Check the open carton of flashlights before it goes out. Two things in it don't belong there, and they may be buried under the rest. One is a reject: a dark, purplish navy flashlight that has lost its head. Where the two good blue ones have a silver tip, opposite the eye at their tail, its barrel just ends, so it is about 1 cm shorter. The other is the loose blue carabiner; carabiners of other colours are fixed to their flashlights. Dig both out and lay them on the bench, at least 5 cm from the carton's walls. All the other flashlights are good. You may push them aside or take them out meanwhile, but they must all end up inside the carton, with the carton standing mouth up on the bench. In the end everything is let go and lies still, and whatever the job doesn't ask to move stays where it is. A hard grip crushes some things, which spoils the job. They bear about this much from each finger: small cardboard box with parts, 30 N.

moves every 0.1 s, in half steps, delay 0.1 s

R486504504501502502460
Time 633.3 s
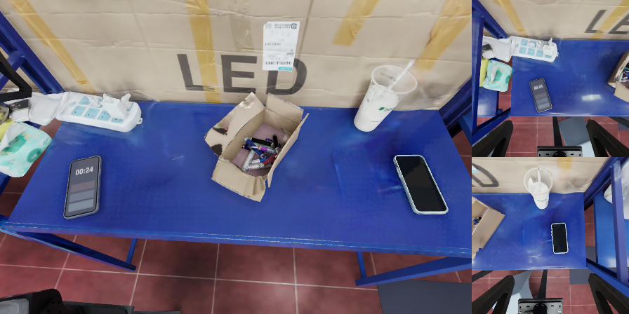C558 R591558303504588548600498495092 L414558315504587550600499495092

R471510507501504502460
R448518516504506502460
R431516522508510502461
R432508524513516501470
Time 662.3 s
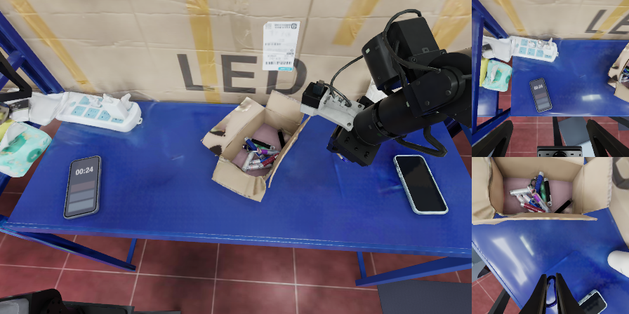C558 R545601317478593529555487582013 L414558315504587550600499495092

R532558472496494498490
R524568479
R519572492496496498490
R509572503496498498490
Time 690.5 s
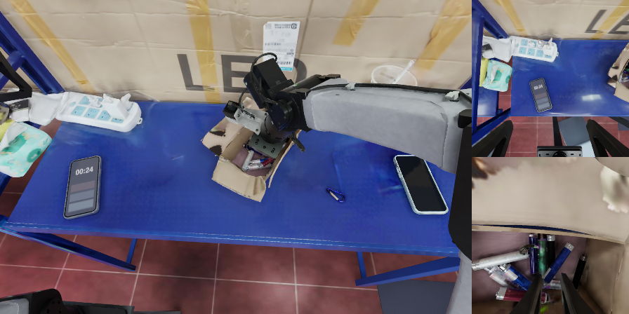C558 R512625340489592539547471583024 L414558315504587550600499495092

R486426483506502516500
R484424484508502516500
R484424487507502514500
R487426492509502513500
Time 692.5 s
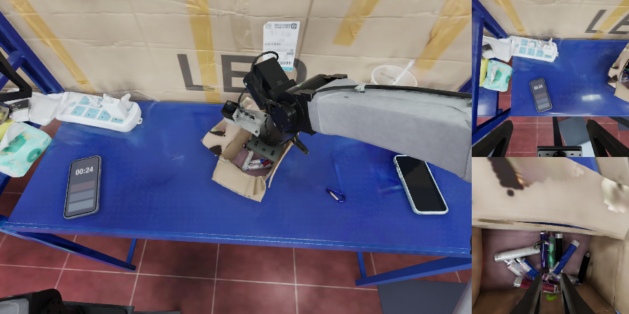C558 R511620337485591539548473583024 L414558315504587550600499495092

R495472503503502505500
R497486502
R495486503
R496486505
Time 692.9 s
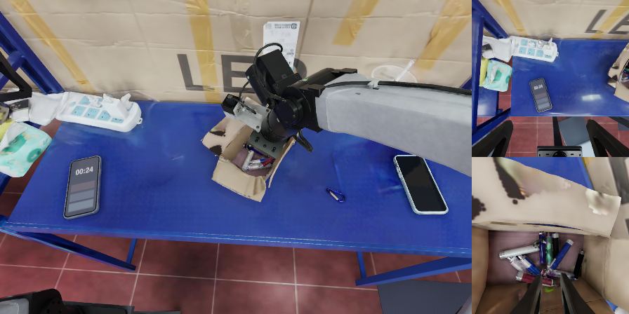C558 R511617337483590540549473583024 L414558315504587550600499495092

R494486506
R494486506
R494486506
R494486506
R488490508
R483496511
R471510517
R461524524
R457544526
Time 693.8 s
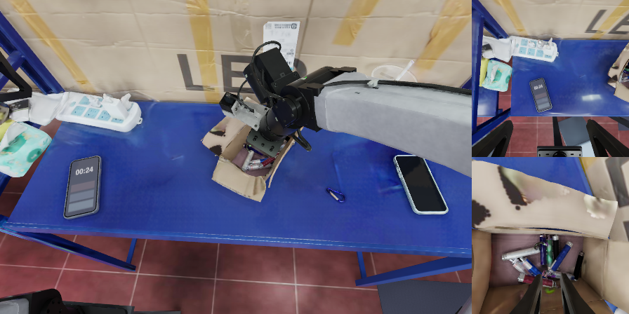C558 R508615337482589541550472582024 L414558315504587550600499495092

R462562526
R472556523
R479546526
R480534531507502503500
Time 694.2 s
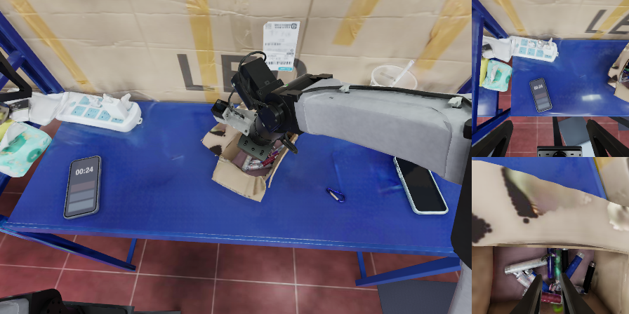C558 R505622337483591538549474583024 L414558315504587550600499495092

R480534531508502502500
R482534527506502501500
R487536523
R488536522
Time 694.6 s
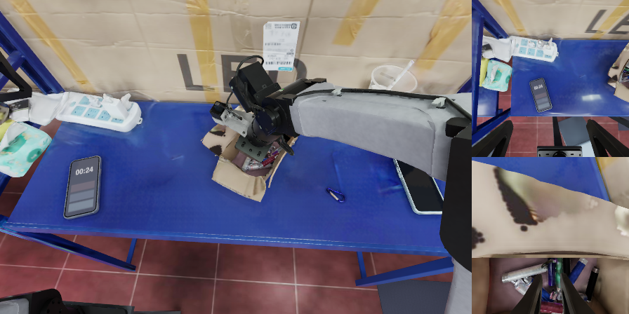C558 R504624338482591538549474583024 L414558315504587550600499495092

R488536522506502501500
R490538521
R492540517
R494544513
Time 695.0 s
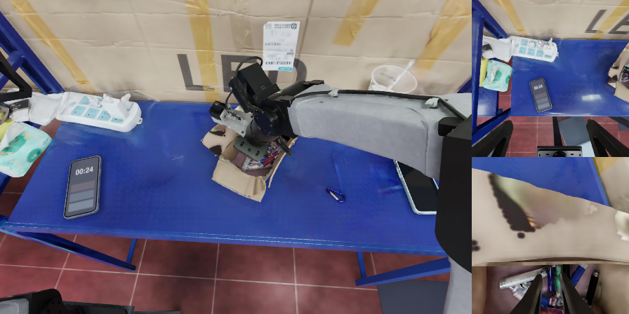C558 R503625340481590540550474583024 L414558315504587550600499495092

R496542512
R497542509
R498542508
R500542507
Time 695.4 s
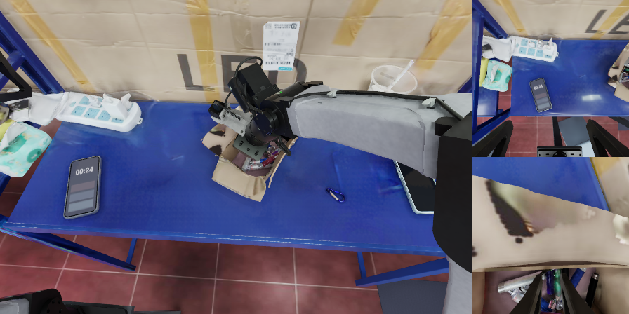C558 R502625340481589541550473582024 L414558315504587550600499495092

R500542507
R500542507
R500542507
R500542507
R500542507
R501536504
R502520503
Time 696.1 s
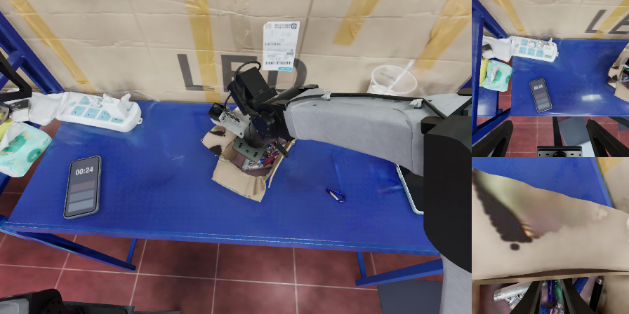C558 R502629341481590540550474582024 L414558315504587550600499495092

R501506502
R499500503
hold
hold
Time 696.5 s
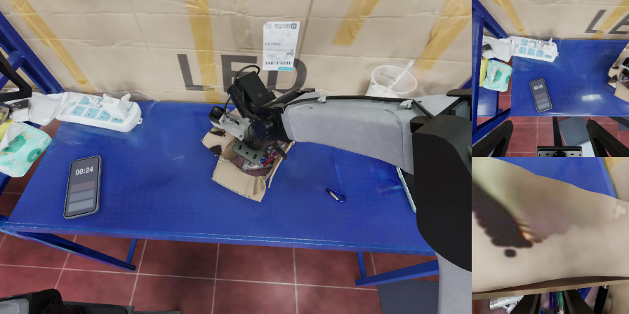C558 R502630341481590540550474582024 L414558315504587550600499495092

hold
R503506501
R503510501
R503516501
R503520501
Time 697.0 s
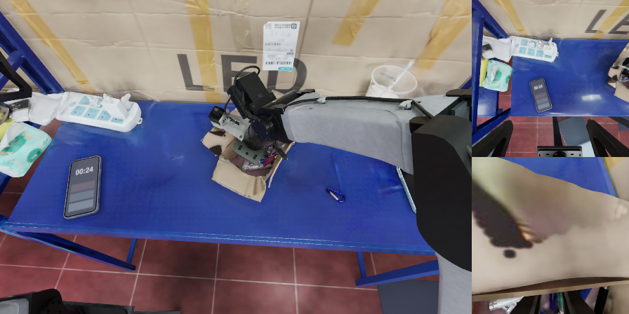C558 R502631341481589540550473582024 L414558315504587550600499495092

R503518501
R503518501
R503518501501500497500
R504520499
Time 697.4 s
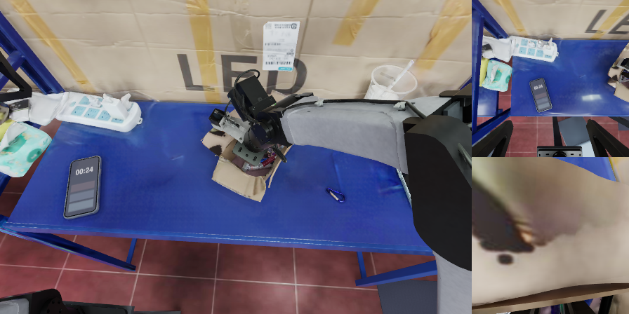C558 R502632341481589541550473582024 L414558315504587550600499495092

R507526496
R508530494496500493500
R510532493496500493500
R511532495496500493500
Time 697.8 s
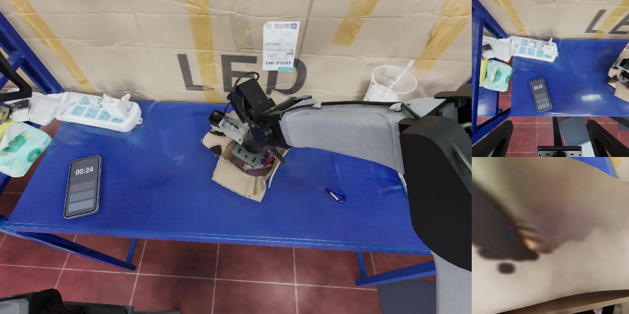C558 R501633341480589541550473582024 L414558315504587550600499495092

R513538494493500493500
R500500500500500500500
R500500500
hold
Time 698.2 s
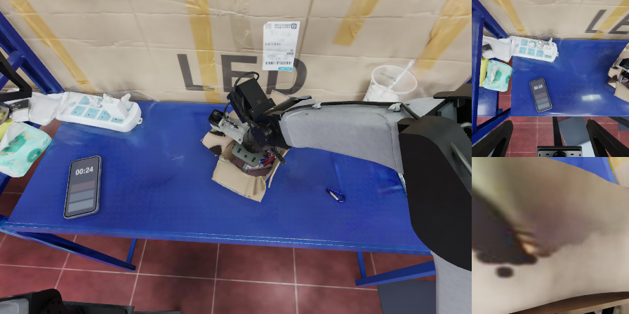C558 R501633341480589542550473582024 L414558315504587550600499495092

hold
R500502500500500500476
R500502500500500500476
R502504499500500500488
R502506499499500498488
